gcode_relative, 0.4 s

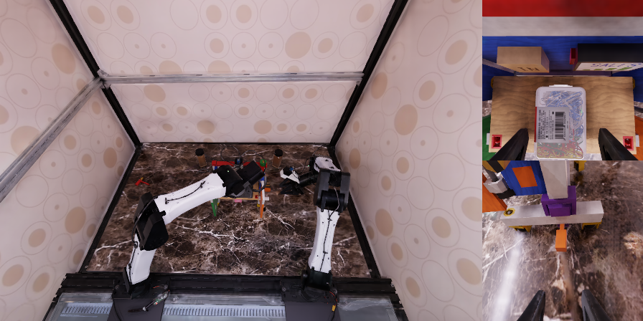R 417 -253 34, -5 82 -57, 99 -2 -11, 36. L 332 -44 160, 50 0 -86, -2 -100 -1, 71. Camera -121 -72 885, 64 2 -77, 2 -100 -1

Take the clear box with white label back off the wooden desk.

T1 G91 G1 X0.0 Y0.0 Z0.0 A0.0 B0.0 C0.0 S34.3
T2 G91 G1 X3.9 Y0.5 Z-7.1 A0.0 B0.0 C0.0 S71.7
